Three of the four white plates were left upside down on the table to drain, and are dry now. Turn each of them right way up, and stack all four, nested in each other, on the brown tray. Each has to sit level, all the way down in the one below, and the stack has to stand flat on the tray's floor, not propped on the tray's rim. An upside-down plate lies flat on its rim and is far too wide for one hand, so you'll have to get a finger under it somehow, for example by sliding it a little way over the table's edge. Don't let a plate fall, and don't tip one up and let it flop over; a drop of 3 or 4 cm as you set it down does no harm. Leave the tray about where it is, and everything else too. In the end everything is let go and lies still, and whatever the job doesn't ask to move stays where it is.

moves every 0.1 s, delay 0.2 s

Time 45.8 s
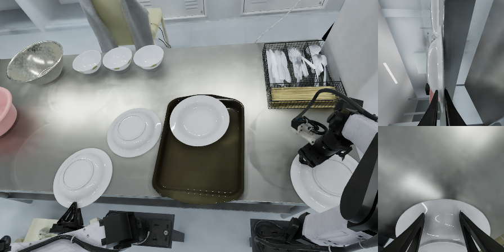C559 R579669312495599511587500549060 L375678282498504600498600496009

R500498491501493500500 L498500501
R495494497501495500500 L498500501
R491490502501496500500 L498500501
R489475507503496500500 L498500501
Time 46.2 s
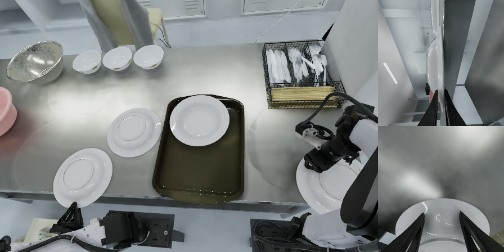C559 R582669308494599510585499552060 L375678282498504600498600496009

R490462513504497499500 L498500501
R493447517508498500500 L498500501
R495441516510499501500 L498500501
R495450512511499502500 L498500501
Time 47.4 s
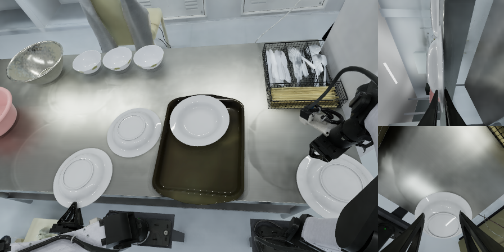C559 R579649310491599513584501554060 L375678282498504600498600496009

R499494503503498500500 L498500501
R499498501 L498500501
L498499501
L498499501
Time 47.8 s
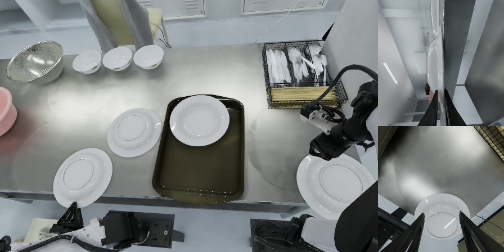C559 R578647311490598517583499555060 L375678282498504600498600496009

L498500501
L498500501
R504501493499505503500 L498493502
R508500487498509506500 L498486503
R515500475498518514500 L500469504497502500492
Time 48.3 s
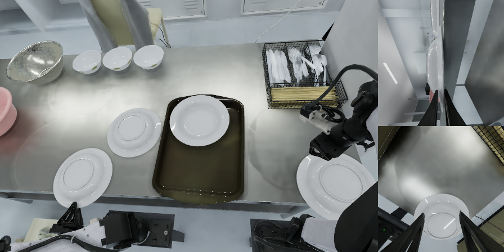C559 R579646311490598517583499555060 L375678282498504600498600496009

R519499466499525520500 L502456506496502500493
R520499461501531524505 L506446507494502501493
R517499460503533525505 L511445507493502501494
R513500460504534526505 L509443506492501506500
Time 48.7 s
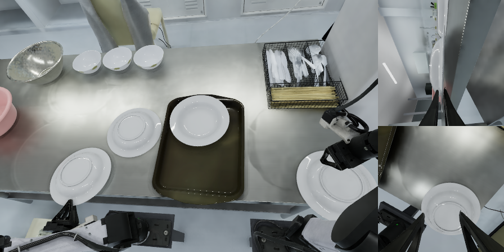C559 R584646302482597517592511538060 L376671282498506600498600494007

R511501460505535527500 L506442507492500510500
R509502462507535527500 L501438512492500521500
R509503464508536527500 L497436516493500529500
R508504465509535526506 L498439522496502536498
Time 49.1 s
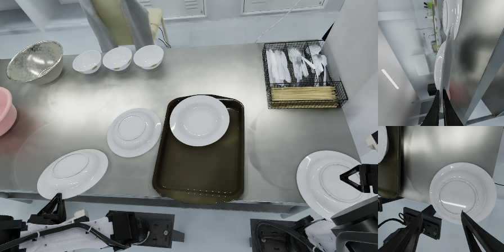C559 R592643284467588534593537493067 L377651284497515599486598485004

R508506466510536525506 L499442525498504540498
R506509467511535525505 L503448529499508544498
R504512468512534525500 L505451531499511547498
R502515471513532524500 L511456533501514548498
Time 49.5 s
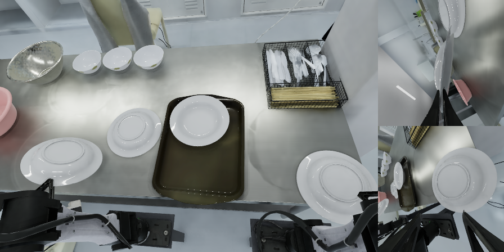C559 R596643269466575557568561461073 L379634291498520598453586481004

R500518474513530523500 L515459534502516547498
R497520478514528522500 L520464535505518547498
R495520481515526522500 L525467535507520545498
R494521485516523520500 L530473535509521543498
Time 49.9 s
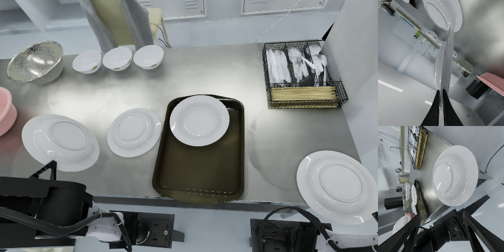C559 R598648257477559577534580450074 L385624302507524597416554493004

R495522487516520518500 L534479534511523542498
R497524494518513514500 L540485533513524538498
R498526499521507510500 L542489532515526537498
R498528505523503506500 L545492530517527536498
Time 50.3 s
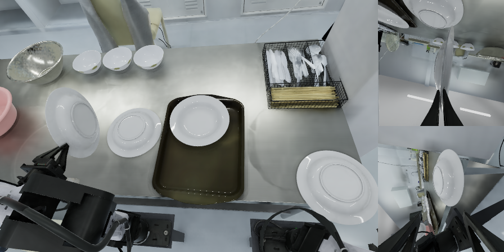C559 R597654250489543589507590457074 L394618313519526595403518515004

R499529506522501502500 L547495529519528535498
R499523506518501499500 L549498527521529534498
R498516506514501498500 L552500525522529532498
R498508504508500498500 L553502522524530532498
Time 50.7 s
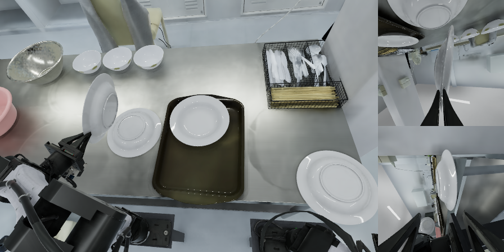C559 R597663250491520598494598479074 L409619324537525589412478543004

R497504503505500499500 L555504520524530530498
R497502502503499500500 L556506518525529530498
R496502503503499502500 L556510517525529530498
R495502503503499503500 L555512515523526529498
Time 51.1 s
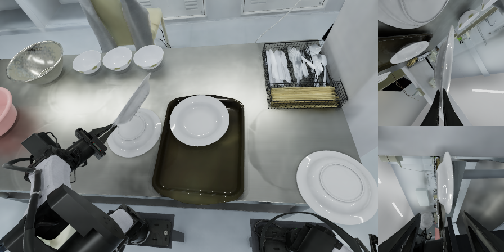C559 R597667250493511599498599489074 L430624332560524577448439559004

R494502503503499503500 L552513515524524529498
R495501503502499502500 L547514514523521526498
R496500502 L543515513521518524498
R497499502 L539513512521515523498
